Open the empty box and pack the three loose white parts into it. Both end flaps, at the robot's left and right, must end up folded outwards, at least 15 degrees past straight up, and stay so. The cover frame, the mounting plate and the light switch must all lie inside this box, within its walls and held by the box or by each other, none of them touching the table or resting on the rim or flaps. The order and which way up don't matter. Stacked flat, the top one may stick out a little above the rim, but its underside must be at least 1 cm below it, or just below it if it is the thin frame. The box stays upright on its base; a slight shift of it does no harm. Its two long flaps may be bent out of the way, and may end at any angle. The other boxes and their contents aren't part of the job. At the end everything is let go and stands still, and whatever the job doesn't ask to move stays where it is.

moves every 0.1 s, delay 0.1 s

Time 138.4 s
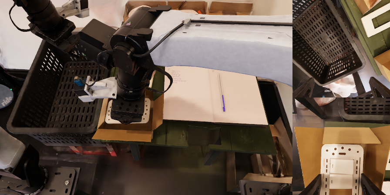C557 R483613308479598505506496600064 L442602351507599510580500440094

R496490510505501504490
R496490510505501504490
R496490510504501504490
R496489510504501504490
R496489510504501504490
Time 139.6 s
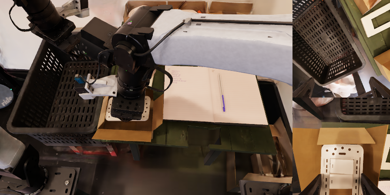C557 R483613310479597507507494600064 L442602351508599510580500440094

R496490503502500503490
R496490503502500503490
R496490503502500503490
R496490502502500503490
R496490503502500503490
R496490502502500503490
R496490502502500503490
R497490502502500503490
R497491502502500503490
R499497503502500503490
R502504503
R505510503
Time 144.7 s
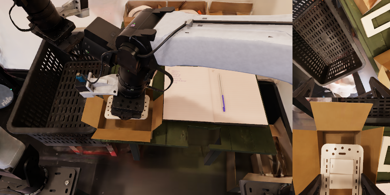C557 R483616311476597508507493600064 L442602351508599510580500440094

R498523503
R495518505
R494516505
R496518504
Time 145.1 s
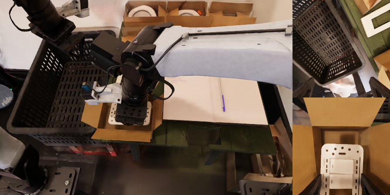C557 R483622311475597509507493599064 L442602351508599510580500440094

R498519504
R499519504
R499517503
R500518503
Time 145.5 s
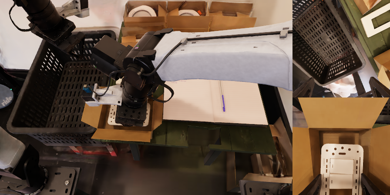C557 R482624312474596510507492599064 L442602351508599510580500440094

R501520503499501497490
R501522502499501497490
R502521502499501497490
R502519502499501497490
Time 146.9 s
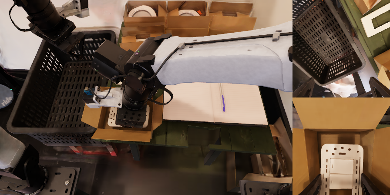C557 R482627312474596510507492599064 L442602351508599510580500440094

R502511502499501497490
R502509502499501497490
R502509502499501497490
R502509502
R502508502
R502508502
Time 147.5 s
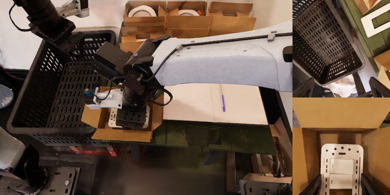C557 R482628312474596509507492599064 L442602351508599510580500440094

R501506502
R501504502
R501503502
R501503502
R501503502
R501503502
R501502502
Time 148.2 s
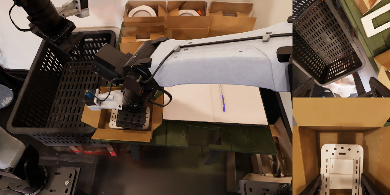C557 R482629312476597509507493599064 L442602351508599510580500440094

R500501502
R499499502
R498497502
R498497502
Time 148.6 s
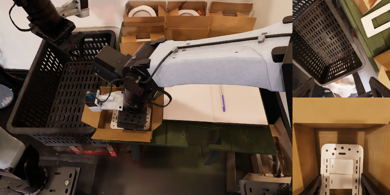C557 R483630312477597508507493599064 L442602351508599510580500440094

R498497502501501501514
R499497502501501501505
R499497502
R499496501
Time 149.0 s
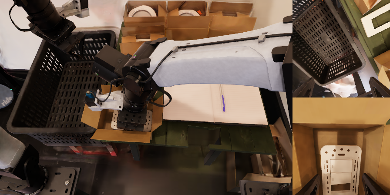C557 R483630312477597508508493599069 L442602351508599510580500440094

R499487501
R499478500
R498457499
R499439497
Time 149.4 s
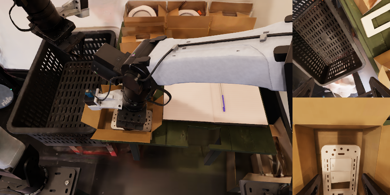C557 R482627312477597508507493599069 L442602351508599510580500440094

R506425497
R516419496
R543439504
R566461513
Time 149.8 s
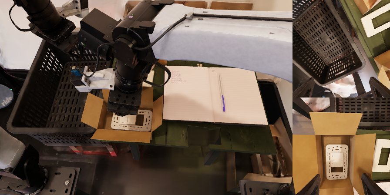C557 R481605314472595511508491599069 L442602351508599510580500440094

R585483521498500496500 L506500499500505499500
R587494523497498496500 L512501499500509499500
R580500523498494498500 L527502497501520497488
R573502525499490499500 L541503495501529496488
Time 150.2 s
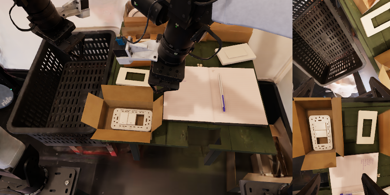C557 R510601326478597511515492599069 L443603350508599510577500436089

R568506529499486499506 L554502494502538495483
R563509533500484499506 L558502494502542494489
R561514535499481499510 L559502494502544493484
R558520536498480498507 L559502494502544493489
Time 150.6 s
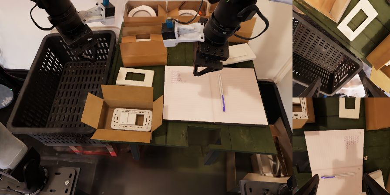C557 R535603340479597512510490599077 L460604349515599506547498411067

R556522540498479498510 L558502493502544493484
R555519542499479498507 L558503492502544493489
R555516542500479499512 L549510491502539493488
R555516541499480498508 L542517491501534494493
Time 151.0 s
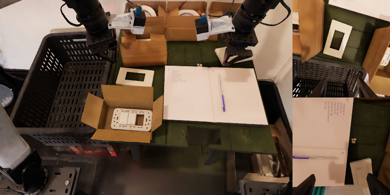C557 R556611357482598508497491600090 L477606347521598500506499400049

R544518531498482499505 L528528492500524495500
R534520523497485499500 L520537495500517496500
R521521511496488500500 L512544495500510497500
R515520507497491501500 L509547495499507497500
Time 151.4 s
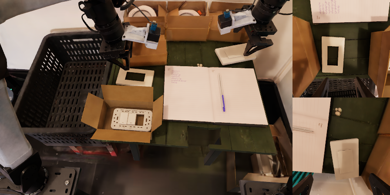C557 R572618370484598507486491599094 L483616346522597496487499401046

R509517503497493501500 L509538497500504497500
R506514503498495501500 L509527499500503496500
R503508503499497501500 L509514499501503496500
R500504501 L508507497500503497500
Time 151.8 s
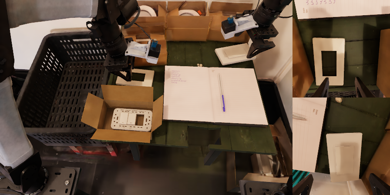C557 R575623371484599505482492598094 L484625347523597497485500401046

R498501499 L506505494499503498500
R497500499 L504505492497502498500
R497501498 L504505491497502499500
R497501498 L503505490497502499500
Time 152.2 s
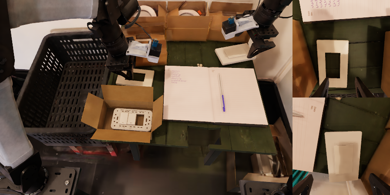C557 R575623372484599505481492598094 L484625348524597498485502401046

R497502497 L503505490497502499500
R497502497 L503505490497502499500
R497502497 L503505490497502499500
R497502497 L503505490497502499500
R497502497 L503504491497502499500
R497502497 L503502493498502499500
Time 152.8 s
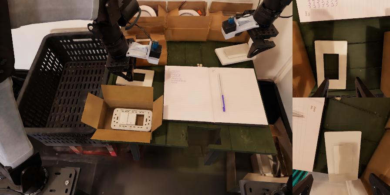C557 R575623372484599505481492598094 L485626347524597497485501401046

R497502497 L502502493498502499500
R497502497 L502502493
R498501497 L502502493
R498500497 L502502493
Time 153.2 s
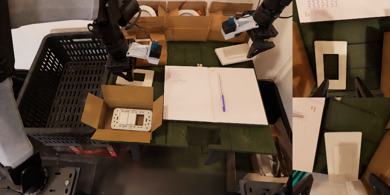C557 R574623372483598505481492598094 L485626347524597497485501401046

R499500498 L502502494
R499500498 L502502495
R499500497 L501501497
R499500497 L501500497
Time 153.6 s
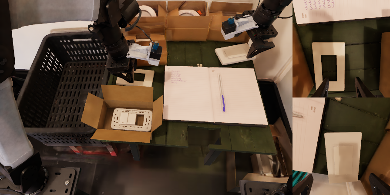C557 R574623372483598505480492598094 L485626346525597496484500401046

R499499497 L501501497
R499499497 L501500498
R499499497 L500500498
R499499497
R499499497
R499500498
R499499498
hold
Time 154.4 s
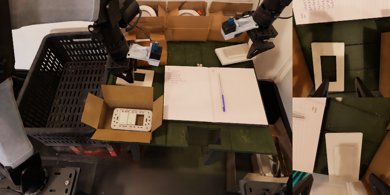C557 R574623371483598504480493598094 L485627346525597495483500401046

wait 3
R496504505
R492508510
R493515510 L500508501
R494520506 L500514501
R496519503 L501518503
